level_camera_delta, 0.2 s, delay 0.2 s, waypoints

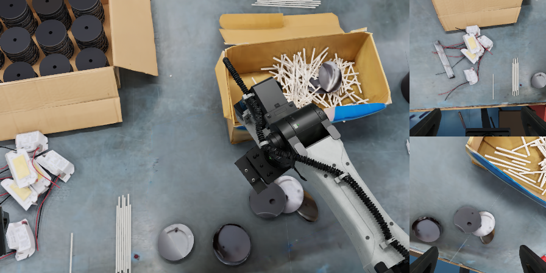R 127 917 277, -2 99 13, 80 -6 59, 93. L -347 760 135, -1 90 44, 100 -2 5, 94. Camera 1071, 0 94 33, 100 0 0

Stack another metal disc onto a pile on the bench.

R501606458480475476501 L500500500
